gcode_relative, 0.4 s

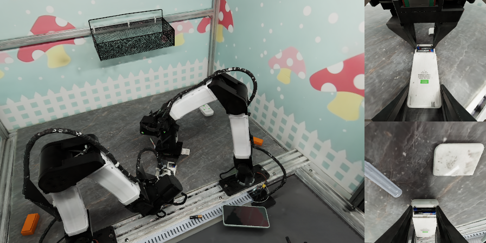R 194 -70 26, -2 -1 -100, -57 -82 2, 42. L 105 -9 16, 68 -46 -58, -57 -82 -1, 54. Camera -416 156 759, 71 -33 -63, -43 -90 -1

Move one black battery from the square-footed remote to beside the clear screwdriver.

T1 G91 G1 X36.4 Y-8.0 Z16.1 A0.1 B-0.1 C0.1 S36.8
T2 G91 G1 X0.6 Y-0.8 Z1.6 A-0.8 B0.0 C0.5 S13.4
